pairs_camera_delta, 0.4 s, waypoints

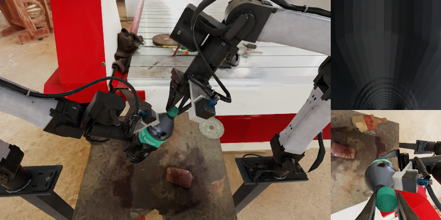R 24 -3 431, -50 75 44, -85 -31 -43, 28. L -47 86 539, 77 25 59, 18 80 -57, 84. Camera 599, 3 -73 -69

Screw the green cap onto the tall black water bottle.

R: position x=+1 y=+9 z=+13 rotation rx=+0.1 ry=+2.5 rz=-1.0 grip=-28 | L: position x=+1 y=-1 z=+0 rotation rx=-0.2 ry=+0.0 rz=-0.4 grip=-40
